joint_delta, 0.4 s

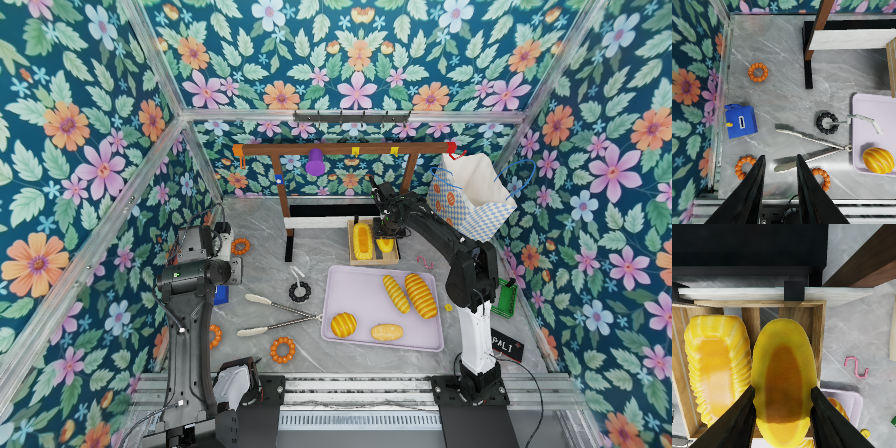R joints 27 123 114 -63 8 25, 446 -103 131, 32 1 -95, 3 -100 0, 49. L joints 14 57 70 -68 10 10, 239 339 257, 56 0 -83, 0 -100 0, 31. Camera -127 72 901, 63 -1 -78, 0 -100 1

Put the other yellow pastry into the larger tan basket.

R501499505494500501515 L500500500500500500499
